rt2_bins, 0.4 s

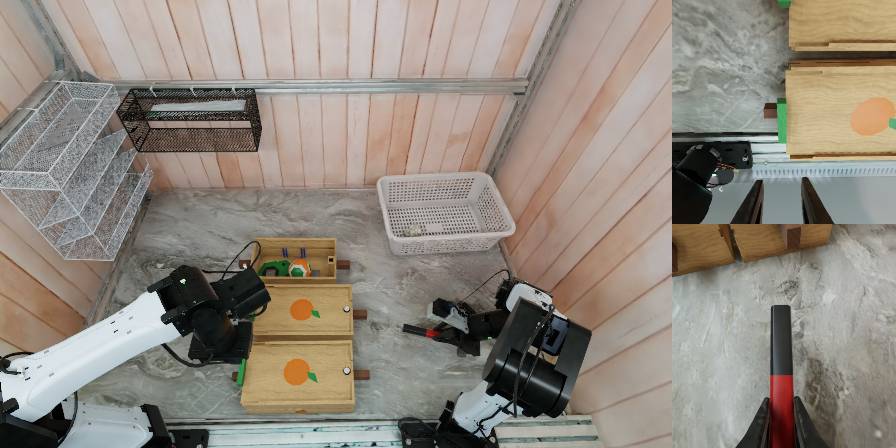R 211 -312 60, 15 67 -73, 97 -25 -3, 17. L 126 132 183, 0 -1 -100, -2 -100 1, 25. Camera -119 -62 882, 63 -1 -77, -2 -100 0

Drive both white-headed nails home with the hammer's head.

0 136 116 122 132 139 122 255 128 128 128 128 128 128 185
